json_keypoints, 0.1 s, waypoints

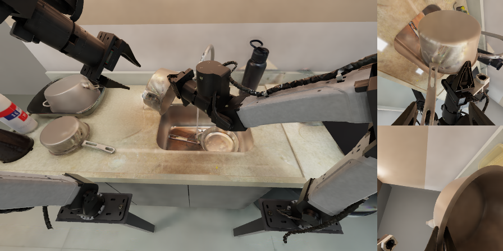R 336 81 418, 73 68 -8, 9 -22 -97, 8. L 250 167 487, 39 -44 -81, 69 -44 57, 61. Camera -83 1 712, 61 4 -79, 4 -100 -2
{"right": {"points": [248.3, -0.5, 428.1, 335.0, 83.6, 431.4, 337.6, 77.4, 404.6]}, "left": {"points": [203.8, 219.7, 584.2, 278.2, 149.0, 510.0, 222.0, 184.8, 463.8]}}

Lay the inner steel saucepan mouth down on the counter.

{"right": {"points": [247.9, -2.2, 443.6, 334.6, 80.7, 453.7, 337.5, 77.6, 434.2]}, "left": {"points": [204.0, 219.6, 584.2, 279.6, 149.3, 510.5, 222.4, 185.2, 463.5]}}
